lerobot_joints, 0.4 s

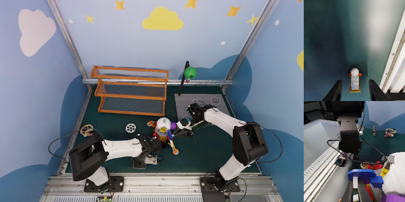R joints 20 95 65 -66 -70 -98, 200 -60 185, -36 87 -34, 92 38 0, 6. L joints -62 88 45 -52 -4 30, 108 129 27, 2 12 -99, -100 3 -2, 44. Camera -138 74 882, 64 -2 -77, 0 -100 2
{"right_j1.pos": 20.1, "right_j2.pos": 95.1, "right_j3.pos": 65.2, "right_j4.pos": -65.6, "right_j5.pos": -70.2, "right_j6.pos": -97.5, "right_grip.pos": 7, "left_j1.pos": -61.5, "left_j2.pos": 88.4, "left_j3.pos": 45.0, "left_j4.pos": -51.9, "left_j5.pos": -3.7, "left_j6.pos": 30.0, "left_grip.pos": 47}

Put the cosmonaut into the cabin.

{"right_j1.pos": 20.1, "right_j2.pos": 95.1, "right_j3.pos": 65.2, "right_j4.pos": -65.6, "right_j5.pos": -70.2, "right_j6.pos": -97.5, "right_grip.pos": 0, "left_j1.pos": -61.2, "left_j2.pos": 88.3, "left_j3.pos": 45.0, "left_j4.pos": -51.2, "left_j5.pos": -2.9, "left_j6.pos": 30.3, "left_grip.pos": 48}
